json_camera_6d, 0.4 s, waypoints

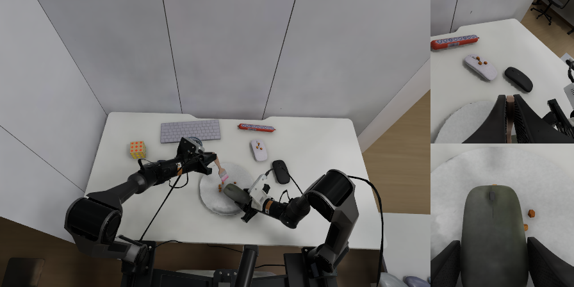R 105 209 1000, -63 -10 77, 60 -69 41, 56. L -10 45 903, 80 -21 56, 60 35 -72, 5. Camera 1029, 0 -50 -86
{"right": {"position": [0.105, 0.209, 1.000], "rotation": [-0.489, -0.718, -0.495, 0.600, -0.689, 0.406], "gripper": 0.056}, "left": {"position": [-0.010, 0.045, 0.903], "rotation": [0.049, -0.913, -0.406, 0.596, 0.353, -0.721], "gripper": 0.005}}

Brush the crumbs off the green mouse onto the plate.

{"right": {"position": [0.119, 0.199, 1.004], "rotation": [-0.463, -0.745, -0.481, 0.641, -0.656, 0.399], "gripper": 0.015}, "left": {"position": [-0.010, 0.044, 0.904], "rotation": [0.052, -0.912, -0.407, 0.598, 0.354, -0.719], "gripper": 0.000}}
